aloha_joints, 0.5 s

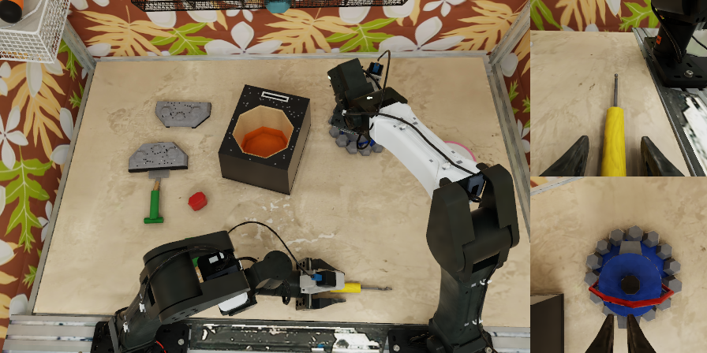R joints 23 118 97 -41 20 38, 483 -161 109, 51 -16 -84, -33 -94 -3, 13. L joints -65 124 31 73 24 9, 115 -112 18, -2 -95 -32, -100 2 0, 52. Camera 3 0 866, 40 6 -91, 3 -100 -5
[-1.136, 2.171, 0.536, 1.280, 0.417, 0.164, 0.56, 0.399, 2.063, 1.687, -0.723, 0.345, 0.672, 0.14]

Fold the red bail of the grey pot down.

[-1.115, 1.981, 0.420, 1.211, 0.414, 0.147, 0.57, 0.310, 2.202, 1.882, -0.720, 0.336, 0.570, 0.13]
